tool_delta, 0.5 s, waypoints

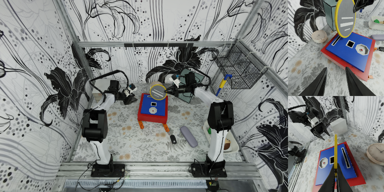R 156 687 608, -93 34 14, 27 37 89, 6. L -78 726 579, 74 57 35, 42 1 -91, 42. Camera 901, -1 77 63, 100 1 0

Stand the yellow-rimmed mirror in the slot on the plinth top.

R515512530498491449494 L493498496501500496498
